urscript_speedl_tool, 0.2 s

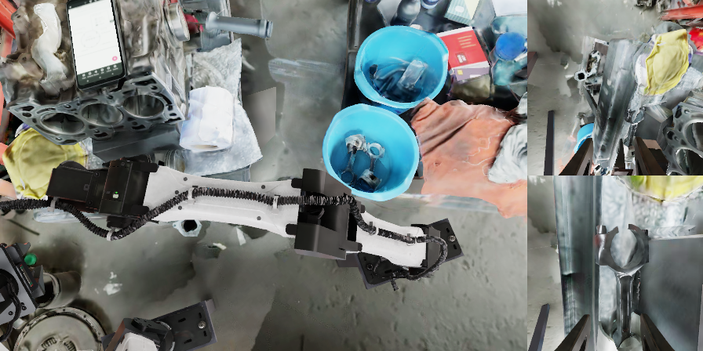R -231 696 158, -24 90 37, -18 -42 89, 44. L -362 611 12, -10 90 43, -33 -44 83, 37. Camera 1247, 0 97 23, 100 0 0

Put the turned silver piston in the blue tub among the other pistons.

speedl(in_tool([-0.006, 0.001, 0.063, 0.00, -0.03, 0.01]), a=5) # right
rq_move(142) # right
speedl(in_tool([0.000, 0.000, 0.000, 0.00, 0.00, 0.00]), a=5) # left
rq_move(152) # left
